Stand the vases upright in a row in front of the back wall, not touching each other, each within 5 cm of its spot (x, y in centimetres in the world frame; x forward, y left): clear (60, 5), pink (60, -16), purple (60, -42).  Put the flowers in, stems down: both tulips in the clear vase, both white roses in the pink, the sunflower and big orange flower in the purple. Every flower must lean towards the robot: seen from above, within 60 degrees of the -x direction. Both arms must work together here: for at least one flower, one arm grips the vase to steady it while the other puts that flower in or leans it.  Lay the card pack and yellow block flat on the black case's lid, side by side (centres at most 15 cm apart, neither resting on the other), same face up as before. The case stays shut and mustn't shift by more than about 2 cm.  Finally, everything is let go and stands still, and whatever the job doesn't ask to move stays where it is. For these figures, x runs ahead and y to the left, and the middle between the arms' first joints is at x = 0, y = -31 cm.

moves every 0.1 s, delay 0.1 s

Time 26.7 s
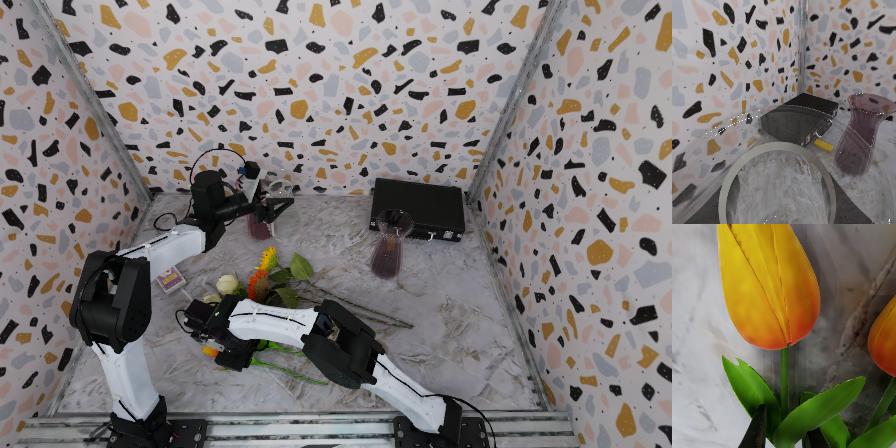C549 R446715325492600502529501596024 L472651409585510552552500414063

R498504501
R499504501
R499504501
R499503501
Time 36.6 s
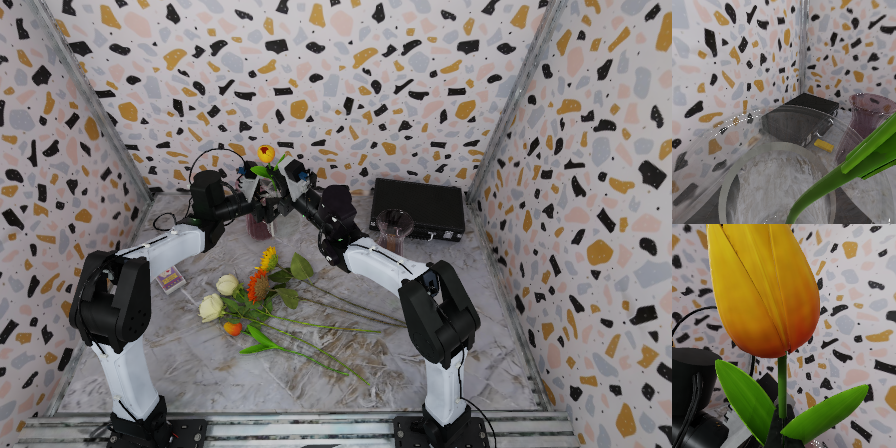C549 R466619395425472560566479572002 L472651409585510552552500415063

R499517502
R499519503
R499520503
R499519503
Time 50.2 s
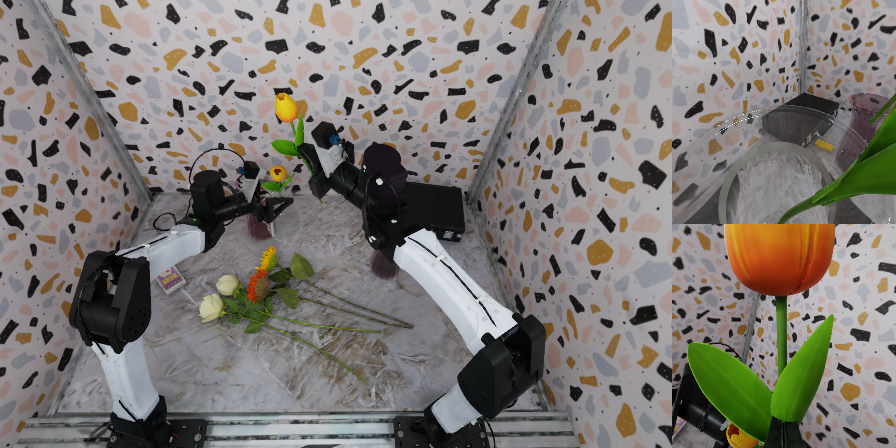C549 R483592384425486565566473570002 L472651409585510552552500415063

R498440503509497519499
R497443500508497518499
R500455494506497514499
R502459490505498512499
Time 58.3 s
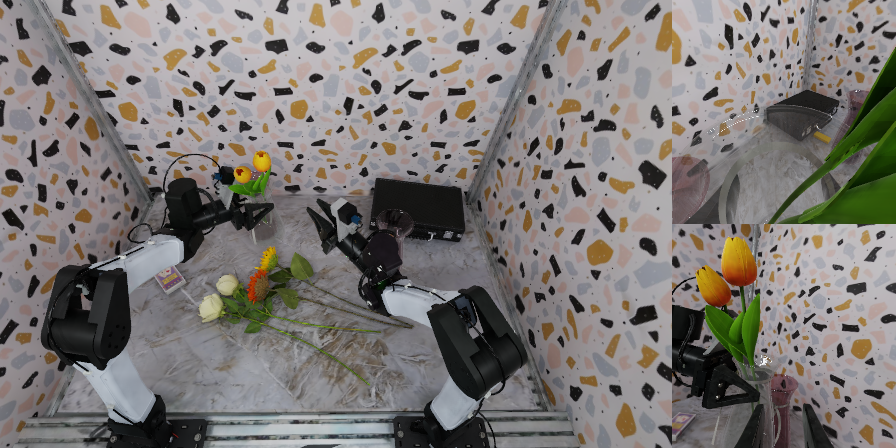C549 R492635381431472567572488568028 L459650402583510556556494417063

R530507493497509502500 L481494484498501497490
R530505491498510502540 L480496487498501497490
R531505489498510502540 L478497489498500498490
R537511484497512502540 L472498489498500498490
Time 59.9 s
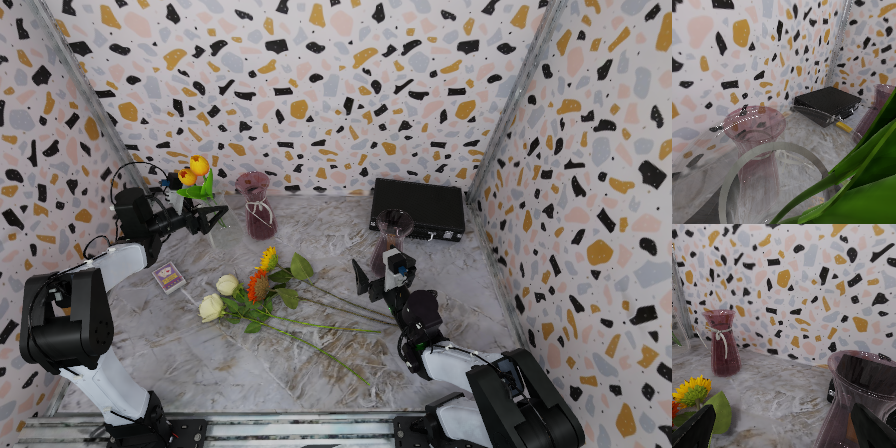C549 R527661367462493592593496537098 L429655404576509565565490425063

R526516498495507501500 L481512516
R523515502496506501500 L481512515501500501490
R525517506496507501500 L481510515
R531525508494509501500 L477509518502501501490
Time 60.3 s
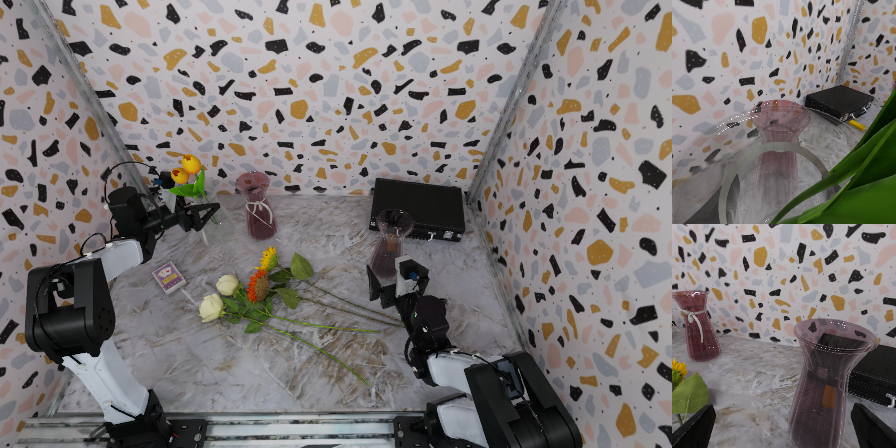C549 R536669367472501596596497528098 L422658409573509567568491427063

R521515505497505502500 L481508515
R513504511499504502500 L476511516501500501490
R507496517501504502500 L473512519501501501490
R505494518501503502500 L477511518
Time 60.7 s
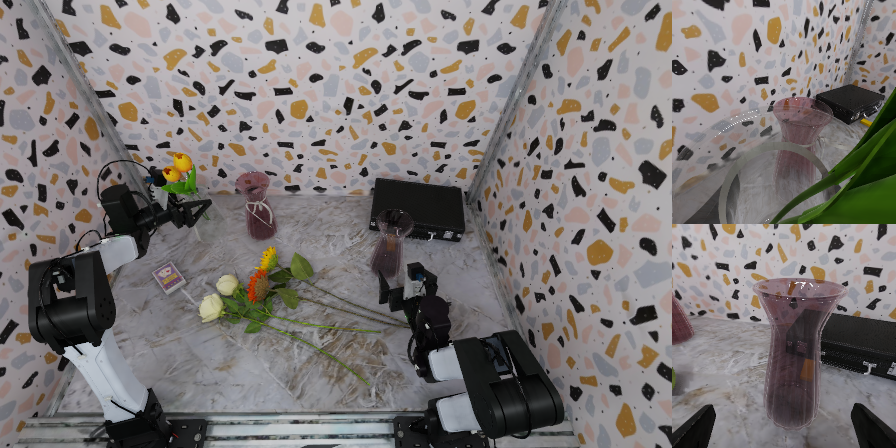C549 R544679369480511597598497520098 L415660414572508569569493428063

R504489515503503503500 L472514521500500501490
R504486508504502503500 L471516522500500501490
R503487506504501503500 L477515520
R502487505504501503500 L477519523498500501490
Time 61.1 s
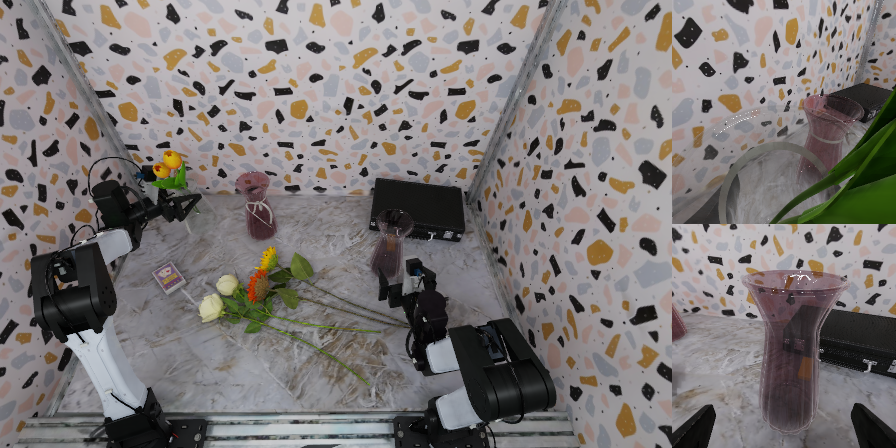C549 R544680372482513597598497519098 L405661421570507571571498430063

R502487505504501503500 L476522525497500501490
R502487505504501503500 L482520522497501501490
R502487505504501502500 L483526522497500501490
R501490503503500502500 L484531521496499501490
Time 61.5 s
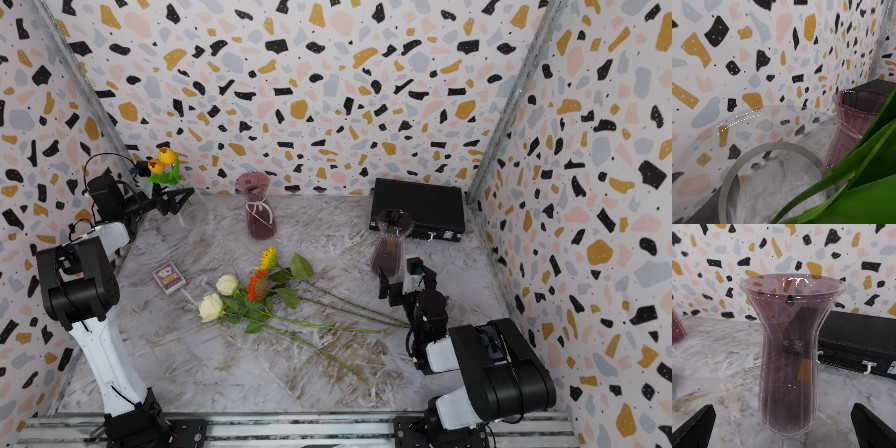C549 R545679373482512598598498518098 L398663429568506573573502432063

R500493501 L489528517496500500490
R500496500 L493532511495500500490
R499496500 L495533505495499499490
R499498500 L496527504496499499490
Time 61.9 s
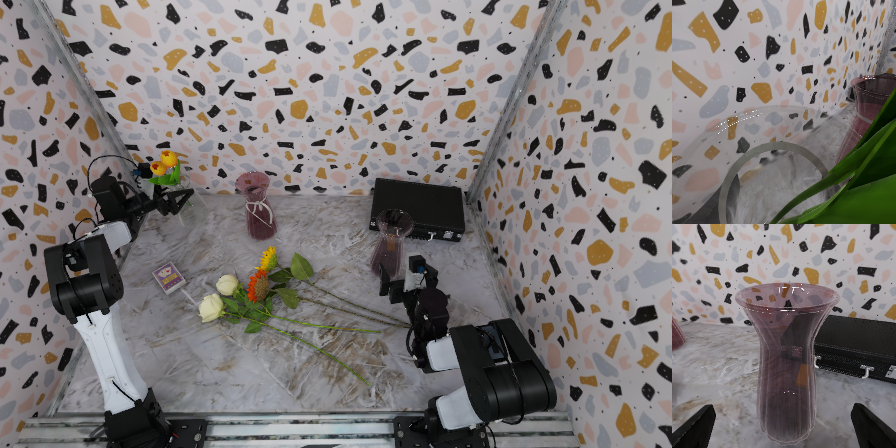C549 R545678373483510598599500517098 L395670434568507573573502432063

L496528503496499499490
L497529502497500500490
L497531501497500500490
L498530501497500499490
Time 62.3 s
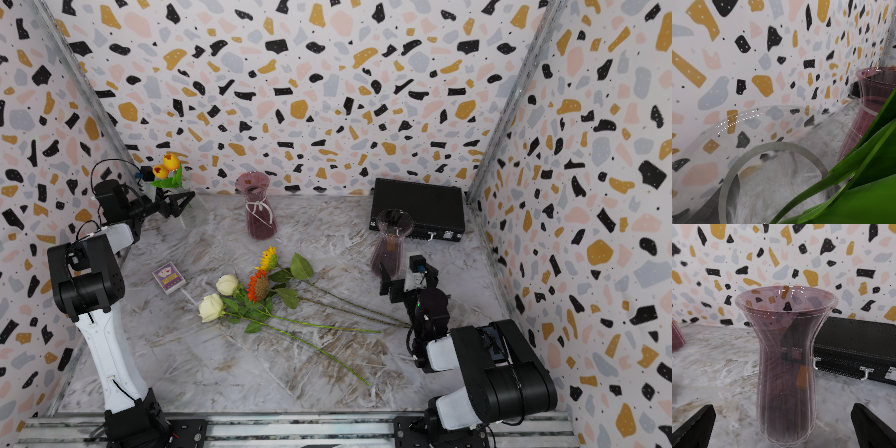C549 R545677374483509598599500517098 L395672434567508573574502432063

L498530500496500499490
L498529499496500499490
L498529499496500499490
L498530499496500499490
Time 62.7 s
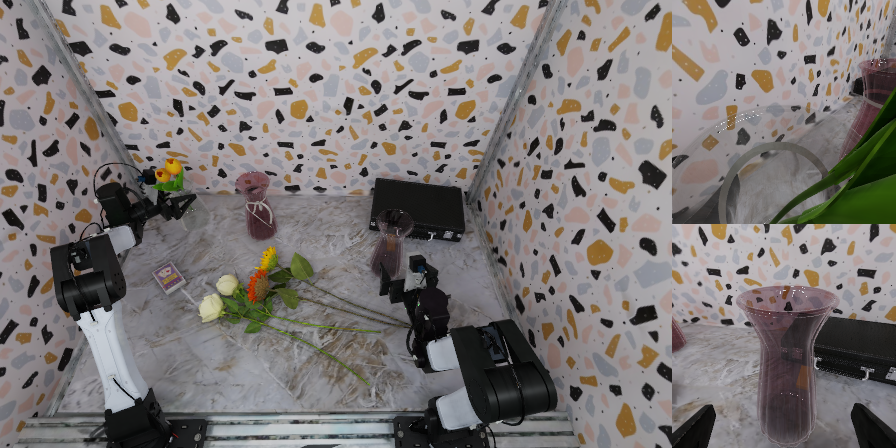C549 R545677373483509598598500517098 L395675435567507574574503432063

L498532499495500499490
L498531498495500498490
L498528498495500498490
L499525498495500499490
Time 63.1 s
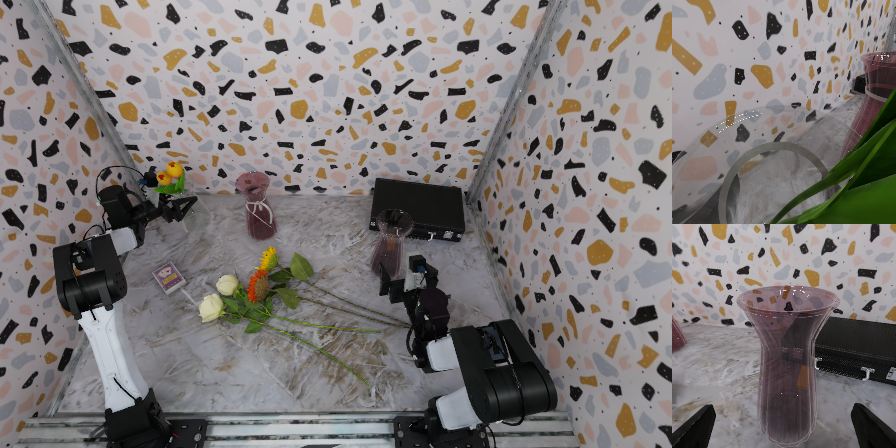C549 R545677373483509598598500518098 L395678435567507574574504432063

L499522498495500499490
L498521498495500498490
L498521498495500498490
L498521498495500498490
L499520498495500498490
L500516498496500499490
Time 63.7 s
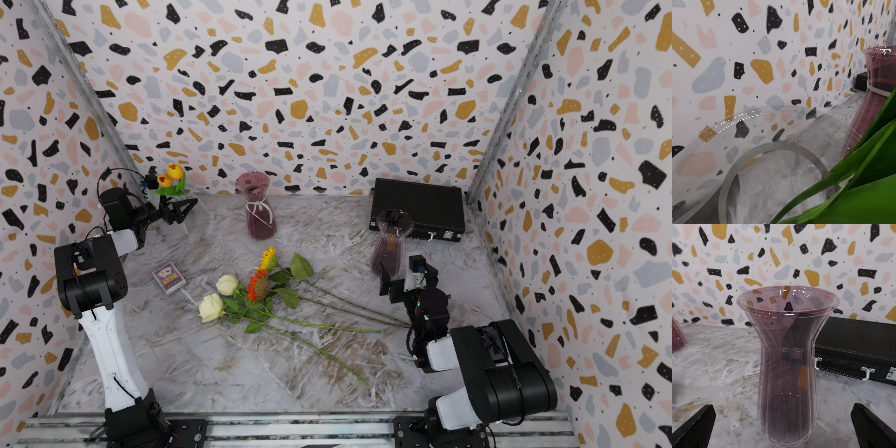C549 R545677373483509598598500518098 L395680435567508574574502432063

L500508498
L501501499
hold
hold
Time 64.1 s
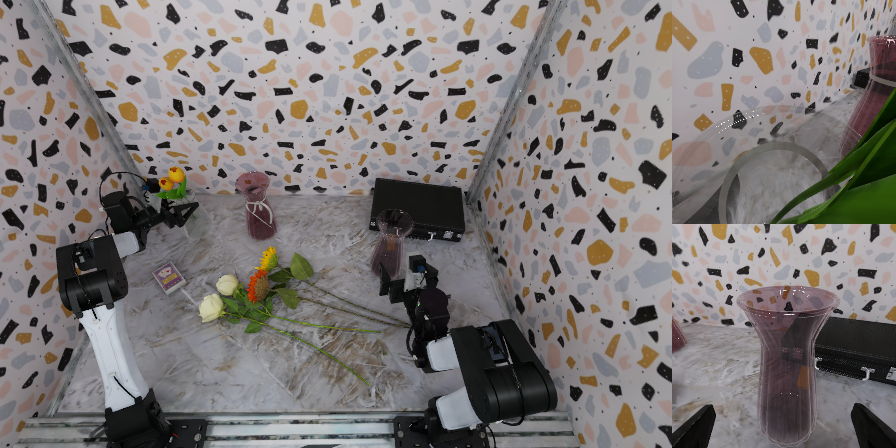C549 R545677373483509598598500518098 L394683434567509574574500433063

R499500511 L501500500499500500505
R497500522
R496500533
R496501535500501500500
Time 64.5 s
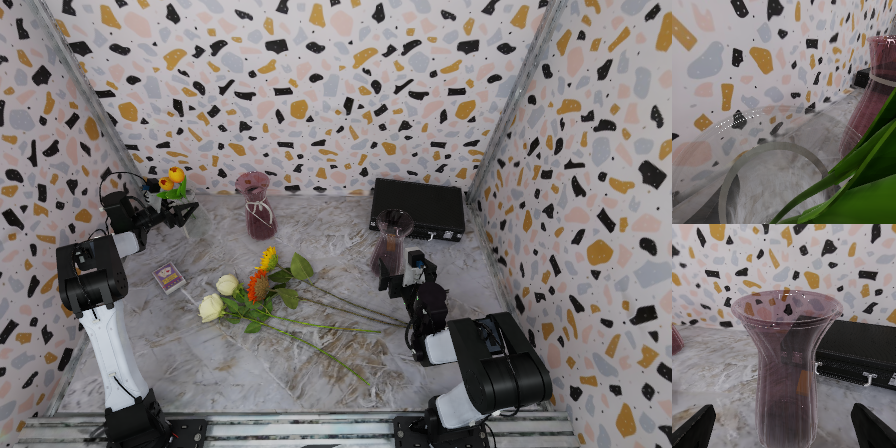C549 R544677378483509598598500517098 L394683434567509574574500433063

R495502535 L501500500499500500507
R494504535
R494504533
R494505531
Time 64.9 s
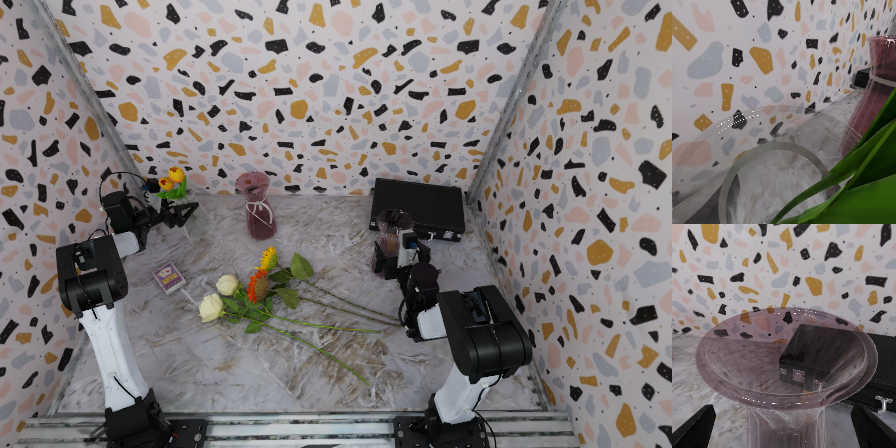C549 R543675391483507598599500517098 L394683434567509574574500433063

R495508519497500499500 L499500500499500500509
R497512508496500499500
R499515500495500499500
R499515499495500499500
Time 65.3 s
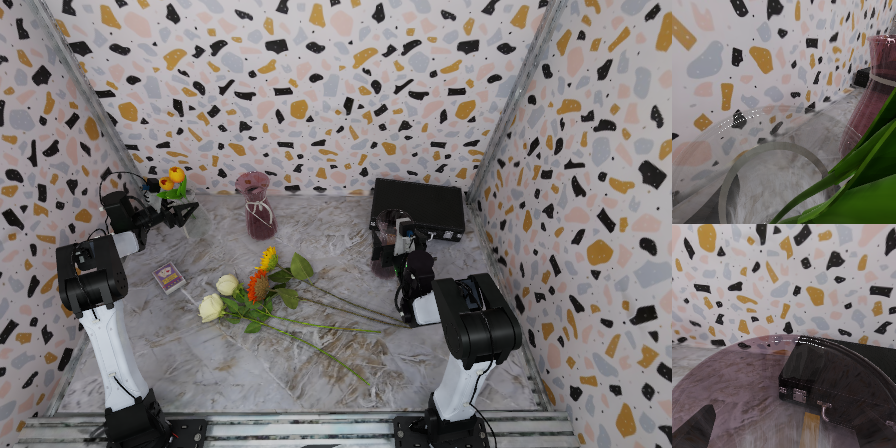C549 R542674397483504598599499517098 L394684434567509573574500432063

R499514498495500499500
R499514499495500499500 L500500500500500500514
R499513498495500499500
R499510498496500499500 L500500500500500499495
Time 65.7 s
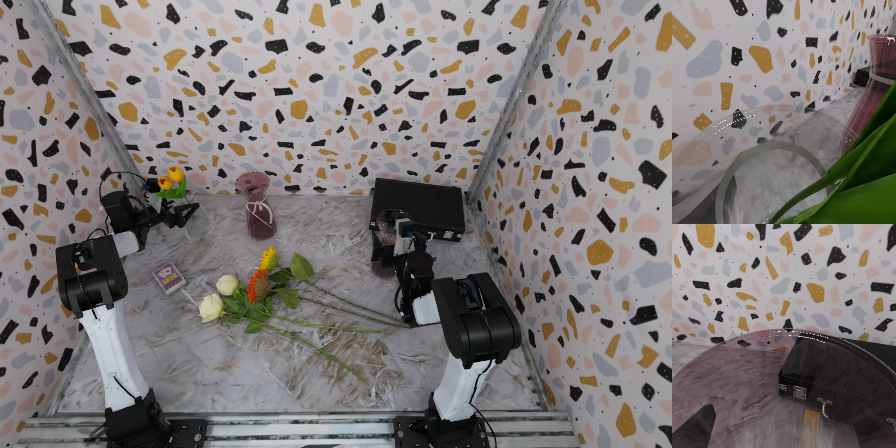C549 R542675397483506598599500517098 L394684434567510573574501432072

R500507498 L500500500500500499487
R500504499 L500499500500500499492
R500502499
hold
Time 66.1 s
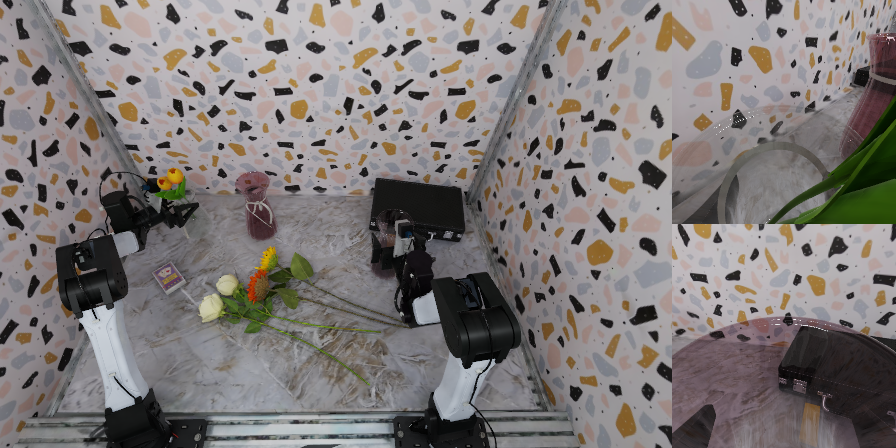C549 R542677397483508598599500517098 L394684434567510573574501432064

hold
hold
hold
hold
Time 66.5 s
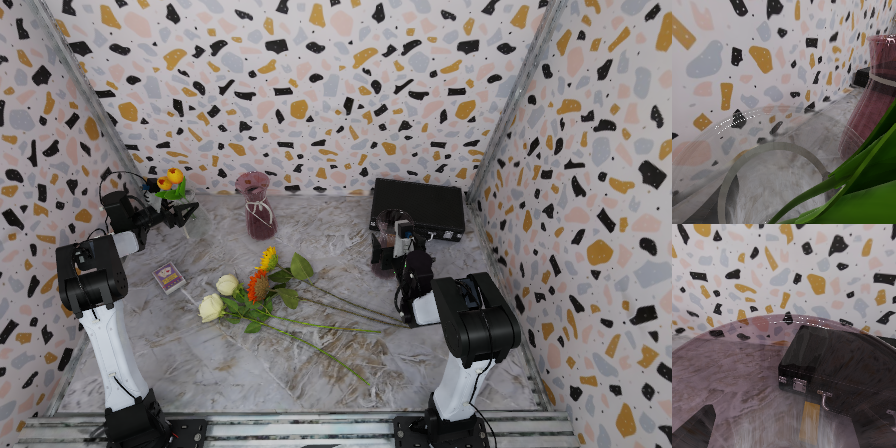C549 R542677397483509598599499517098 L394684434567510573574500432064

hold
hold
R501499500500500500460 L500500500501500500534
R501499500500500500460 L500500500501500500534
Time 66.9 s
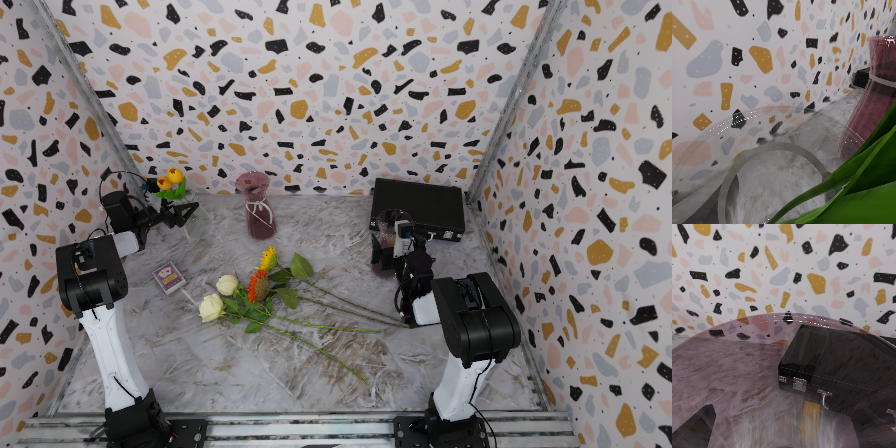C549 R542677397483509598599499517089 L395683434567509573574500432071

R500499500500500500460 L500502500499500500519
R499499500500500500460 L500505499
R499499500500500500460 L501505499
R500500500500500500460 L501505499497500499500
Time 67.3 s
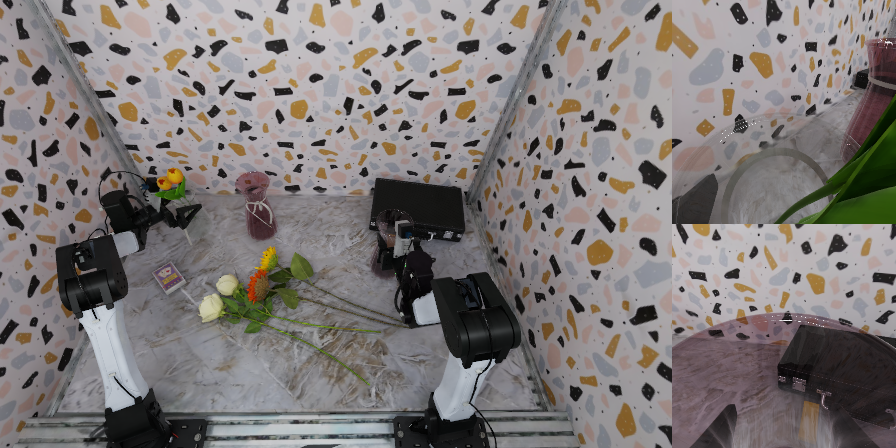C549 R542677397483509598599499517068 L394682435567508573574502432097

L500505499
L500504499
L500503499
L500502499
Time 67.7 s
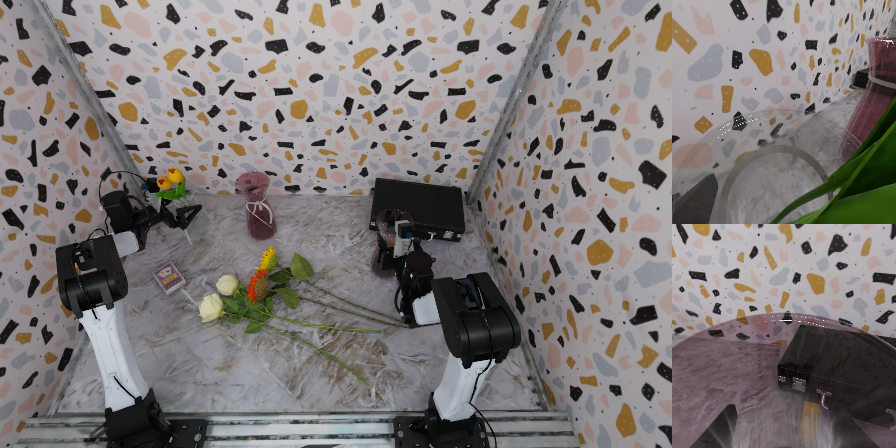C549 R542677397483509598599499517068 L395683434567509573574501432097

R500484500 L491502490
R500469500 L481501480
R500470500 L482501480
R499456502503500501490 L477497476
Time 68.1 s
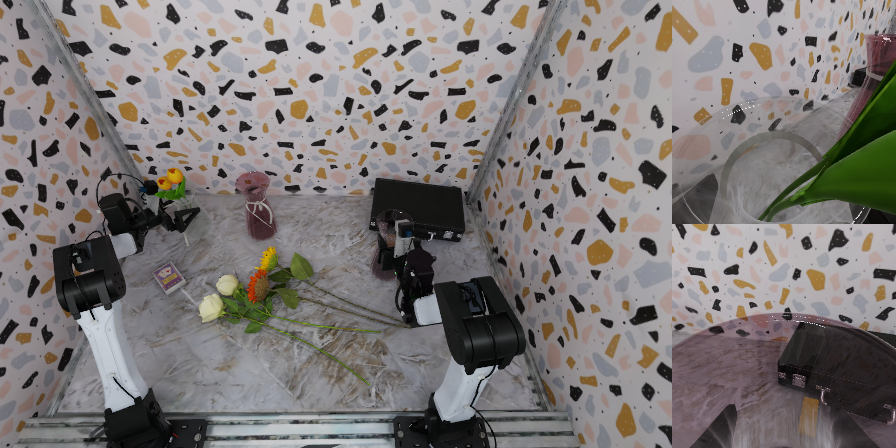C549 R542677396483513598599499517068 L392685432567510573574498433097

R498442506507500501490 L477495473502501502500
R498436506509500501490 L482496473502502502500
R491429516512498503490 L489495467502502502500
R491430517516498504490 L496496475502502501500
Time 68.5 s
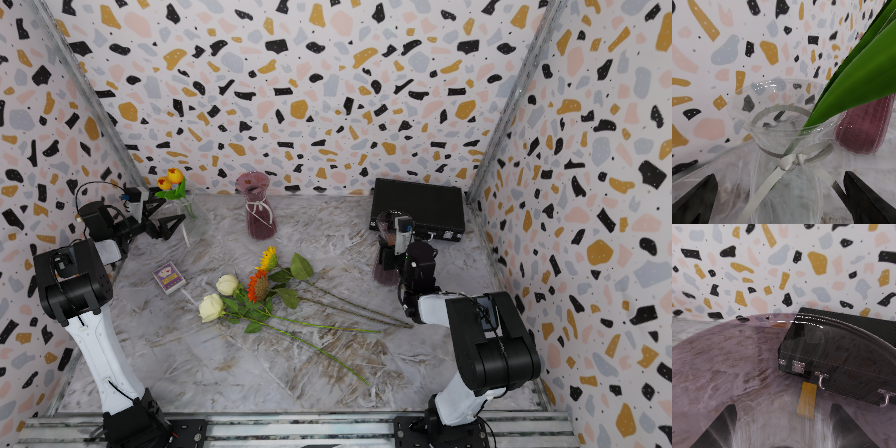C549 R542677395484525595599500517068 L384684424566510575575498434097

R491430517520498504490 L503498484502503501500
R485424521521496506490 L503495480503503501500
R485427519521496505490 L502497482502502501500
R487425519522497506490 L503496486503502502500
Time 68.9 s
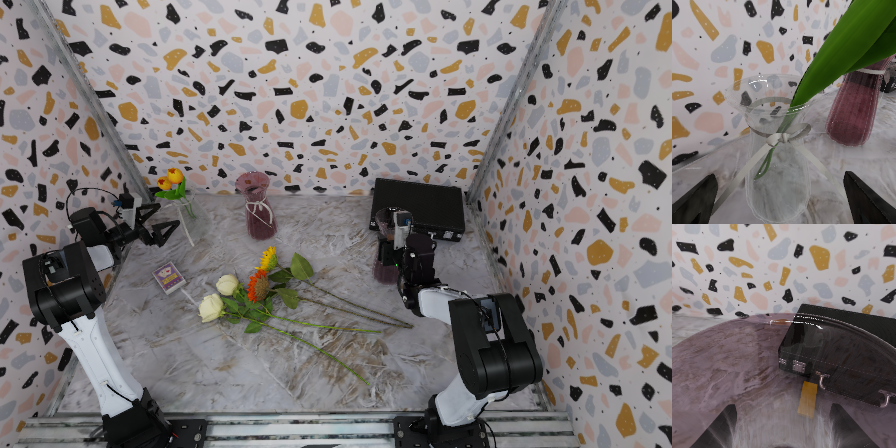C549 R541675397484529594599500517068 L383684418567510574574497433097

R489430515523497506490 L499494495504501503500
R489434515521497506490 L500496492503501502500
R478437524520495507490 L502496485
R467439534521493508490 L504495478
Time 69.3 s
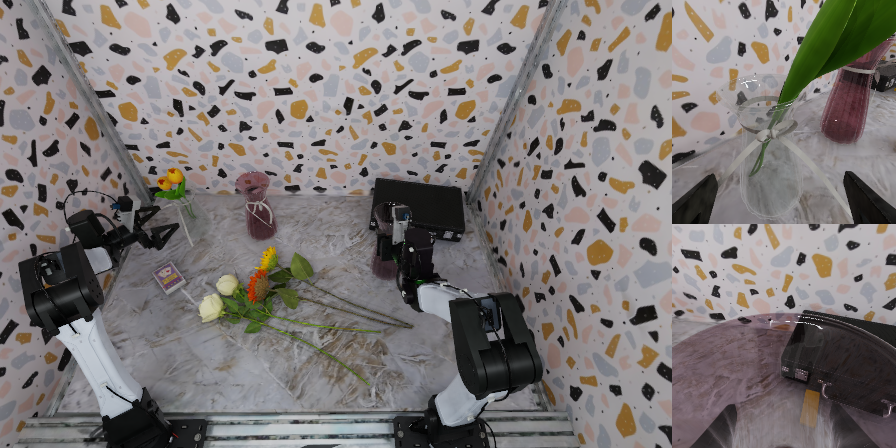C549 R540673399483528594598500518068 L383683415567510573574498433097

R470438531522494508490 L503494482503501502500
R467439531522494509490 L503492482504501502500
R478434523523496509490 L502494489504501502500
R484429522524497509490 L502497491503501502500
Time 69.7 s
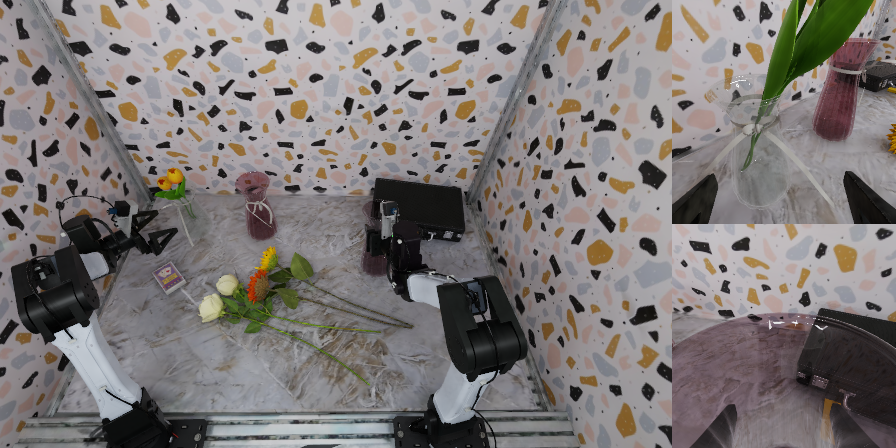C549 R533676405478531593597501523068 L384682410567510573574497433097

R490427516524498508490 L500497496503501502500
R492427514524498508490 L501498497503501502500
R492427514524498508490 L501498497
R492427514524498508490 L501499497
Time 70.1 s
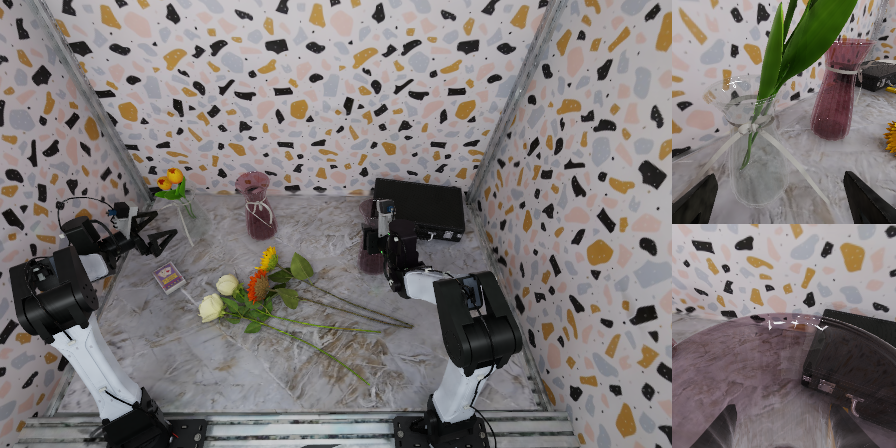C549 R531676406477530592597502523068 L384682409567510573574498433097

R491431515523498508490 L501498496
R481441520521497508490 L500498497
R471455524517496507490 L500498499
R462469529513494507490
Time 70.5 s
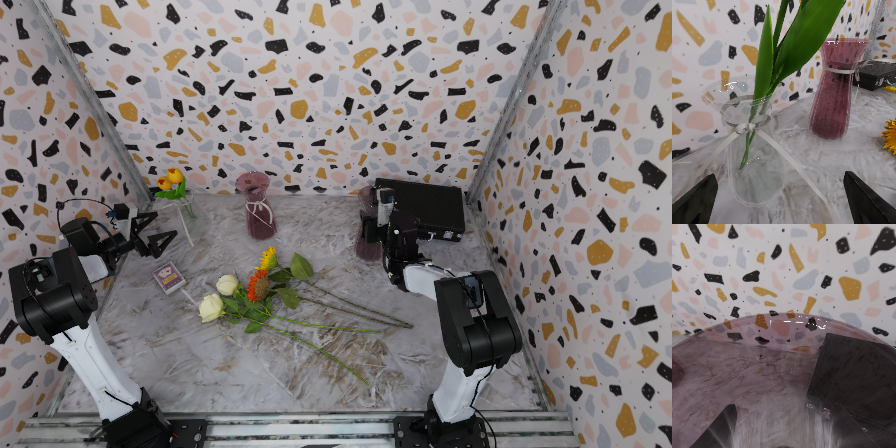C549 R529666411475521595597504525068 L384681408568510573573499432097

R469479523510496505490
R475484525509497504490
R479484529509499504490
R476482538510499503490
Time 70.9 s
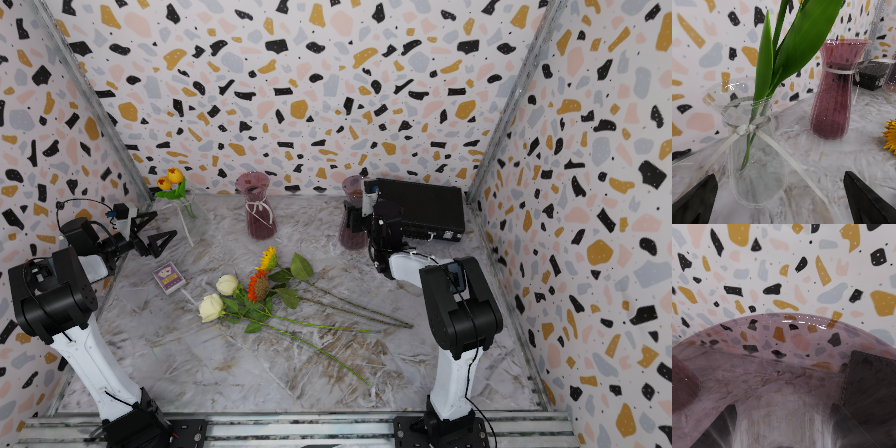C549 R518665418469518593595505531068 L384681408568510573573500432097

R481481528509500503490
R483487528509500501490
R486493530509501499490
R487497537509502498490
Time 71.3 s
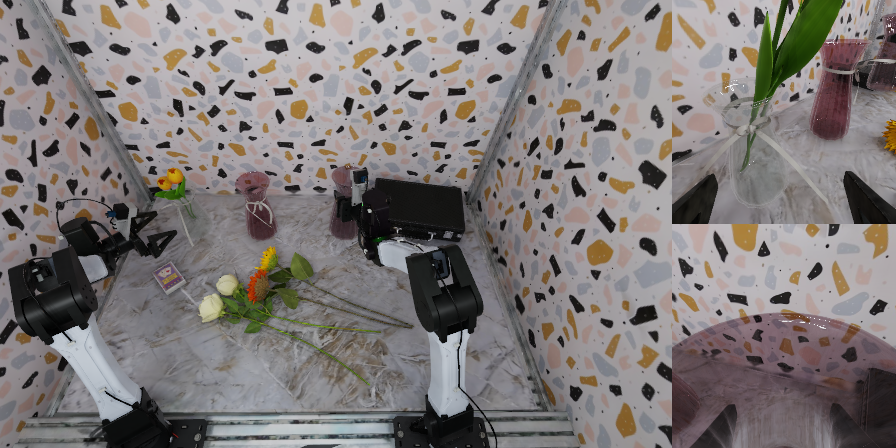C549 R511665428466515593594506533068 L384681408568509573573500432097

R492506528508502497490
R496510517508501496490
R499503508508501497490
R500498505509501499490
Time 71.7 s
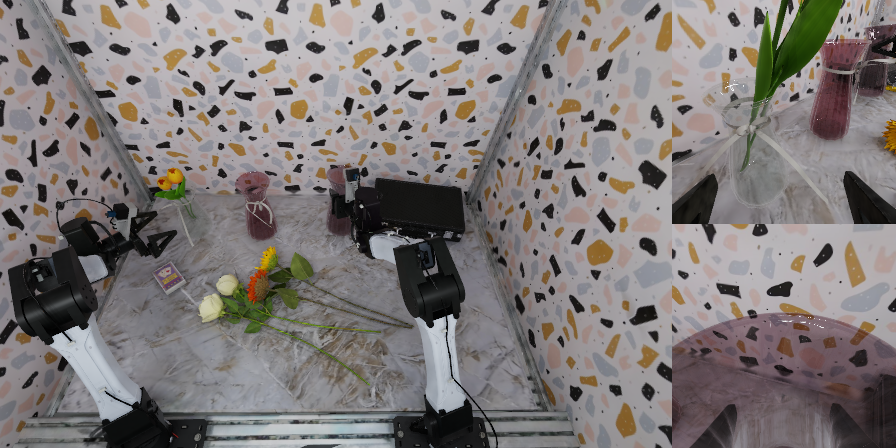C549 R509674436467518593594503533067 L384681408568509573573500432097

R500491504511501501490
R500488504512501502490
R500488504512501502490
R500492503511501501490
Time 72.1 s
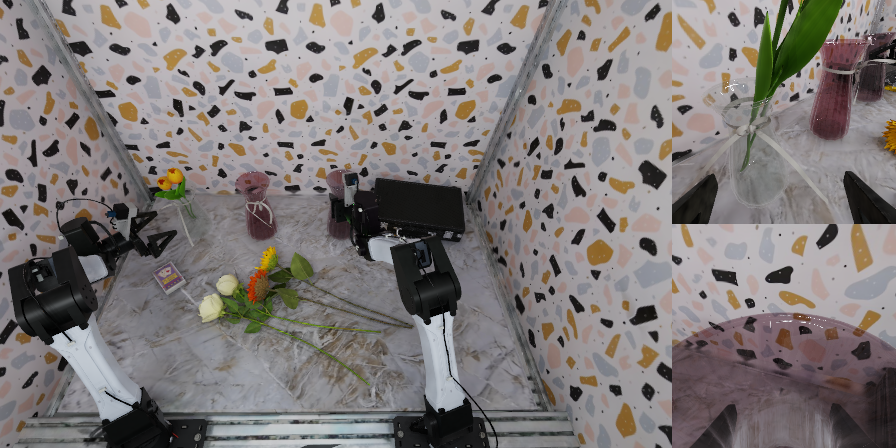C549 R508677436467518593594502533067 L384681408568509573573500432097

R501495502509501501490
R501497502509501501490
R501500501508501500490
R501503501507501500490
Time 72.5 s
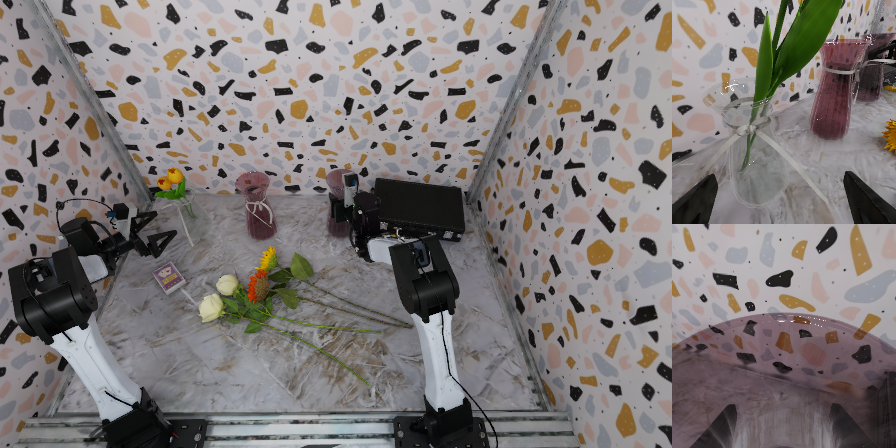C549 R508677437467515593594501533067 L384681408568509573573500432097

R501505500506501500490
R501505500506501500490
R501504499505501500490
R502504499504501500490
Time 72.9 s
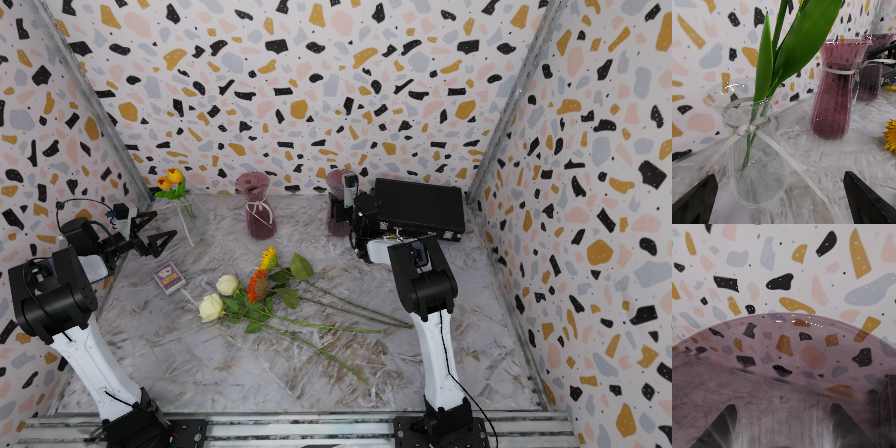C549 R508677437467513593594501533067 L384681408568509573573500432097

R502504499504501499490
R502504499504501499490
R502504499504501499490
R502504499503501500490
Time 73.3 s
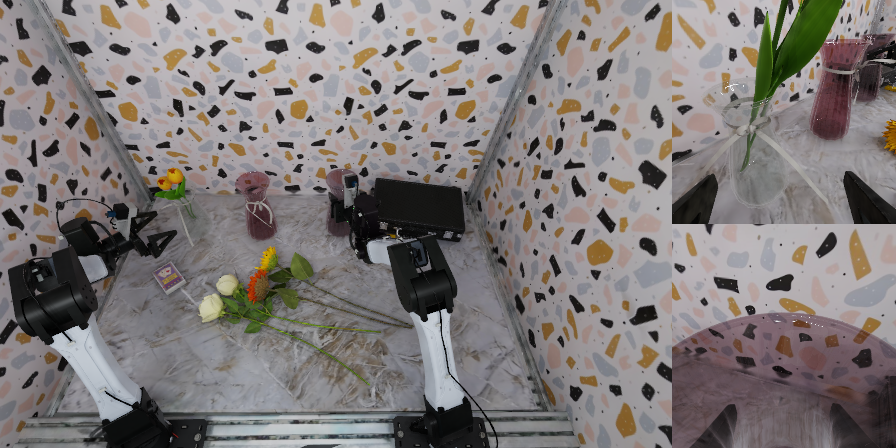C549 R508677438467511594594501533067 L384681408568509573573500432097

R502504498
R502503499
R501503499
R501503500
